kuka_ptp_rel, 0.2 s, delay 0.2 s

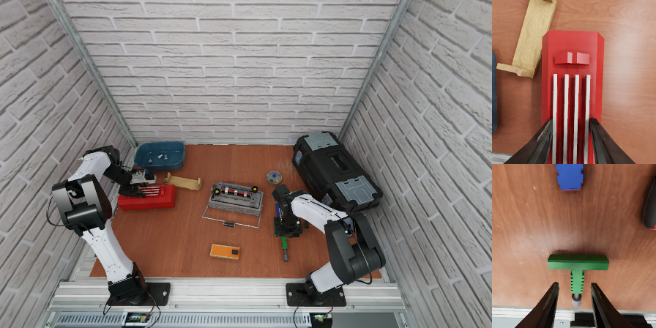R joints 22 87 48 -54 -3 21, 200 -216 41, -9 2 -100, 0 -100 -2, 42. L joints 20 119 97 -73 21 105, 376 381 94, 6 -36 -93, -100 -9 -3, 42. Camera -123 -59 886, 64 0 -77, 0 -100 1

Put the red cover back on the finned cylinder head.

R: PTP_REL {A1 -1.28, A2 -2.58, A3 -0.86, A4 1.98, A5 -2.30, A6 -2.92}
R: GRIP(42.0)
L: PTP_REL {A1 -3.18, A2 -1.78, A3 1.08, A4 0.37, A5 -0.23, A6 -2.50}
L: GRIP(0.0)
